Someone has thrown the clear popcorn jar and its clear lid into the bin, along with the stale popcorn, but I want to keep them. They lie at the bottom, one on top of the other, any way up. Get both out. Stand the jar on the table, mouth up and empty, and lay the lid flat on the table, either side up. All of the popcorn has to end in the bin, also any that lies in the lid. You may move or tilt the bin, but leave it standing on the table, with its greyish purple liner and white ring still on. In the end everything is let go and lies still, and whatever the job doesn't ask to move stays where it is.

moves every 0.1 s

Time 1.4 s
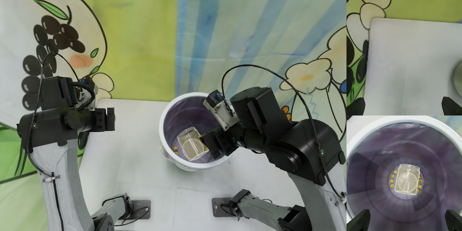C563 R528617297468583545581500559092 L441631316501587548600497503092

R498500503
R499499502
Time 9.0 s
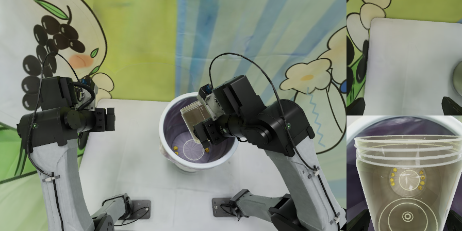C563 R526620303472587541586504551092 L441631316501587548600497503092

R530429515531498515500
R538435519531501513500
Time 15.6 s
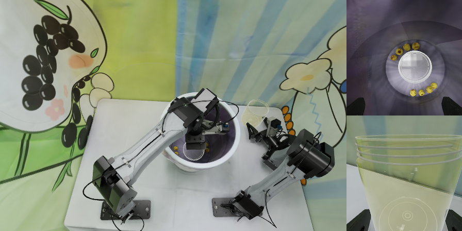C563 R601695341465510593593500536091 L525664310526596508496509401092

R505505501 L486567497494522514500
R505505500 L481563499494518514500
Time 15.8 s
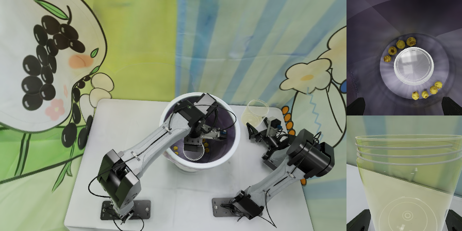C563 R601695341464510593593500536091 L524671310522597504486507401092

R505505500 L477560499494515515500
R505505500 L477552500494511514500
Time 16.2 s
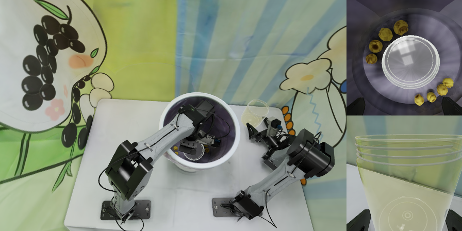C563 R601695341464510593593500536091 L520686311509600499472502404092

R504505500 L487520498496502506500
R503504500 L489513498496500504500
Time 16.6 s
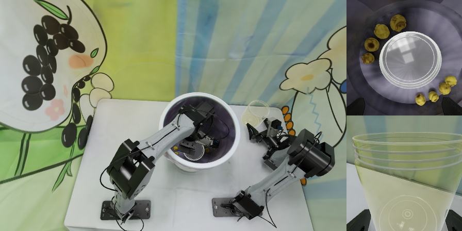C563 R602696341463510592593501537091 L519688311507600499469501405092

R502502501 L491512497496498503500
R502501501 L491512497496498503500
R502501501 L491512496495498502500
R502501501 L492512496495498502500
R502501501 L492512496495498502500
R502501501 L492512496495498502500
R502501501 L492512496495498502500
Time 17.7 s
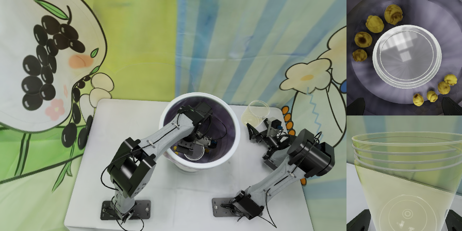C563 R602696341463510592593501537091 L516690311504600497470498405092

L500502498
L500502498
L500502498
L500501498
L500501498
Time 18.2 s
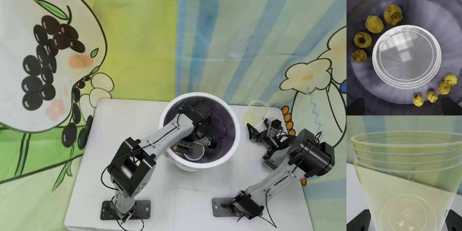C563 R602696341463510593593501537091 L516690311504600497470498405092

L500501498
L500501498
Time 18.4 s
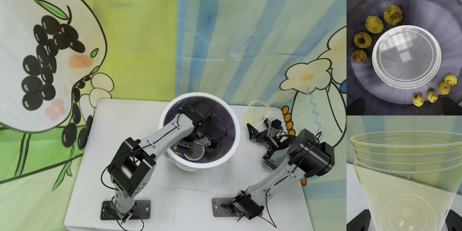C563 R602696341464510593593501536091 L516690311504600497470498405092

L500501498
L500501498
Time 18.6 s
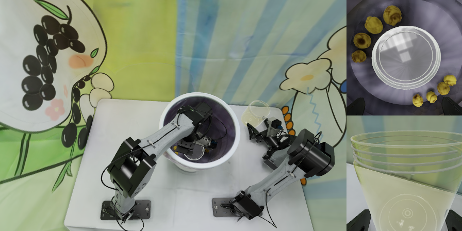C563 R602696341464510593593501536091 L516690311504600496470498405092

hold
hold
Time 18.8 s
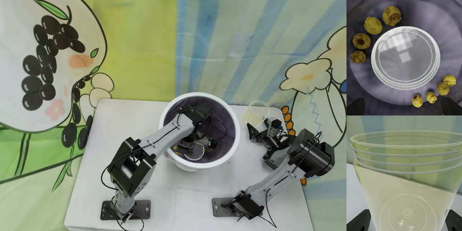C563 R602696341464510593593501536091 L516690310504600496470498405092

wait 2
R500500500500499500514 L498510499
L496520498
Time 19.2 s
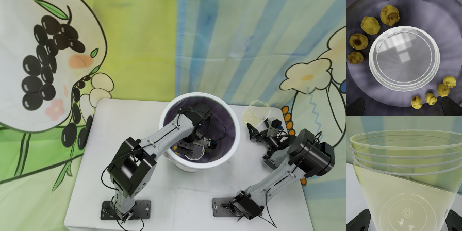C563 R603697342464511593593502536092 L516692310504600496470497405092

R501497494 L497525499
R502492489 L498524500
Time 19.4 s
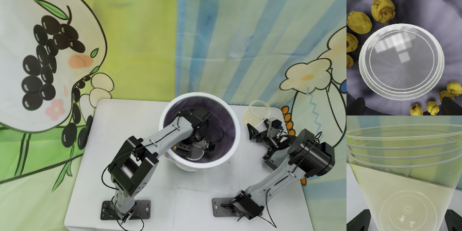C563 R604698341466512593594504534092 L515697309504600495470497405092

R504485483502498498500 L500519501
R502477479502497497500 L500517501
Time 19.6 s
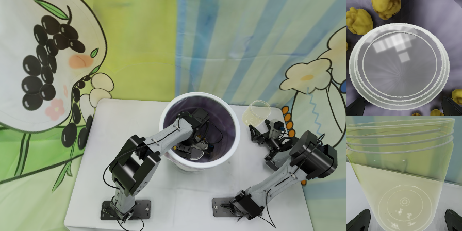C563 R606699339468514594595506531092 L515700309504600495470497405092

R498462480501495496500 L501510501
R495449483501493493500 L502504500
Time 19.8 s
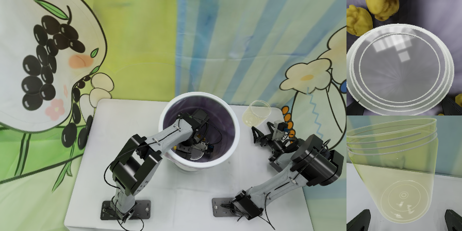C563 R607696336469519593595513529092 L515702309504600495470497405092

R493438487503492489500 L502502500
R495436490506492486500 L503502500
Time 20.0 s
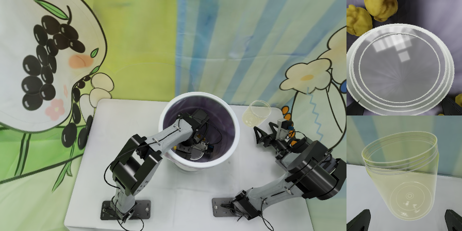C563 R607690333468524592594516529092 L515702309504600495470497405092

R498445496509492485500 L503502500
R499451498509493486500 L504502500
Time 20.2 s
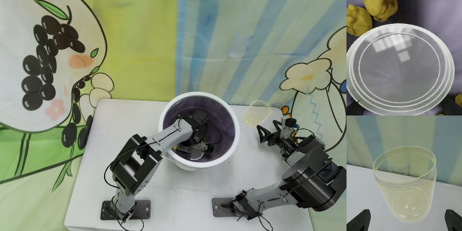C563 R607684332468526591595512530092 L515702309504600495470497405092

R497457497507493489500 L504502500
R498457497507494490500 L504502500
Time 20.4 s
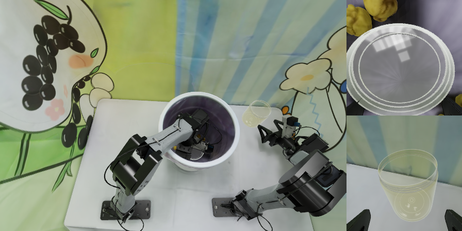C563 R607681331467529590594512531092 L515702309504600495470497405092

R500458498508495490500 L504501500
R499466500508495491500 L504501500
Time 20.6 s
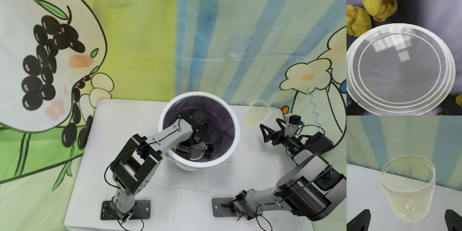C563 R607677331467529590594509532092 L515702309504600495470497405092

R498469500508496492500 L504501500
R498471499507496493500 L504500500
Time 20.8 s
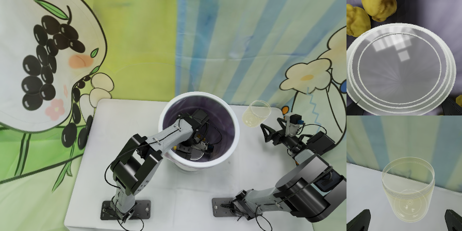C563 R608676330466530589594508533092 L515702309504600495470496405092

R498469499506496494500 L504500500
R499468500507496494500 L504500500
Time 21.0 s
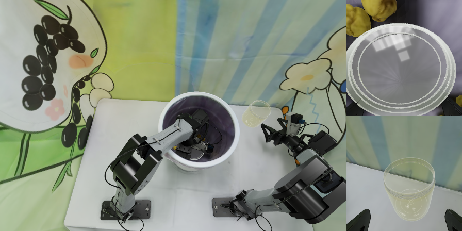C563 R608675330466531589594509533092 L515702309504600495470496405092

R499468500507496493500 L504500500
R498469499507497494500 L504500500
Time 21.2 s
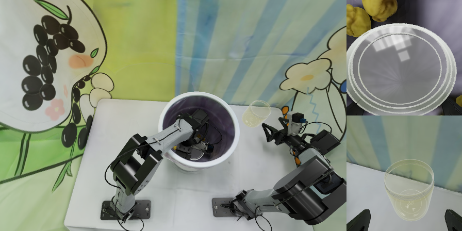C563 R608673330466532588594509533092 L515702309504600495470497405092

R498471500508497494500 L503500500
R497473501508497494500 L502500500
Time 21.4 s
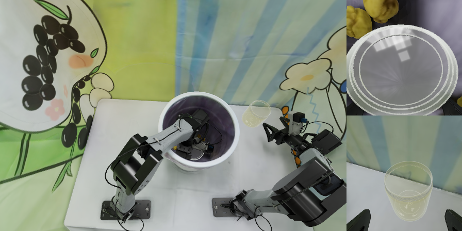C563 R608672330467532589594507533092 L516702309504600495470497405092

R497477501507497496500
R497478501507496496500
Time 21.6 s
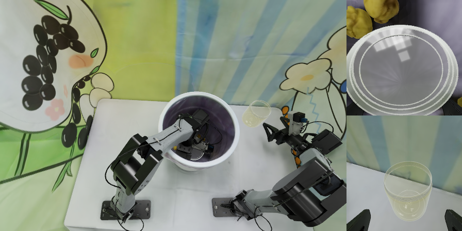C563 R608672330467532589594507533092 L516702310504600495470497405092

R496477501507496496500
R496478501507496496500
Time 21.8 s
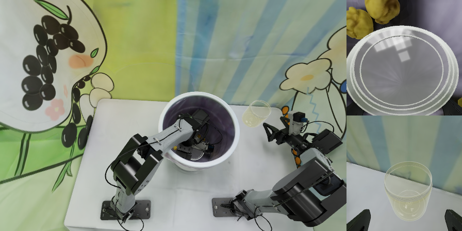C563 R608672330467532589594506533092 L516702310504600496470497405092

R496478501507497496500
R496478501507497496500
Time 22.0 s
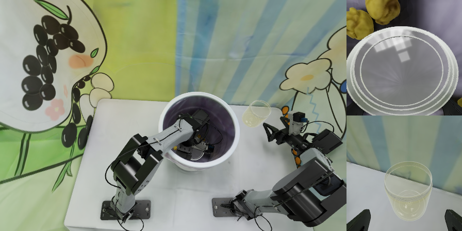C563 R608672330467533588594506533092 L516702309504600496470497405092

R496478501507497497500
R496478501507497497500
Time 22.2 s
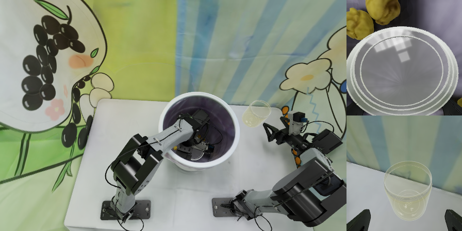C563 R608672330467533588594506533092 L516702309504600496470497405092

R496478501507496497500
R496478501508496497500
R496478501508496497500
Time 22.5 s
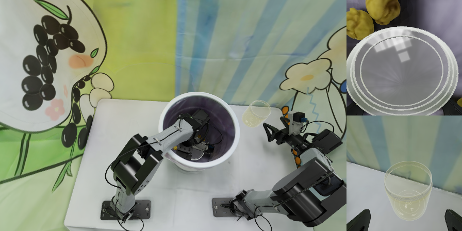C563 R608672330467533588594506533092 L516702309504600496470497405092

R496478501508497497500 L503499500
R496478501508497497500 L506499499
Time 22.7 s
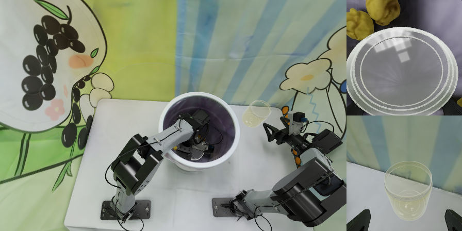C563 R608672330467533589594506533092 L516703309504600495470497405092

R496478501507497497500 L506499499
R495479500507496498500 L506499500
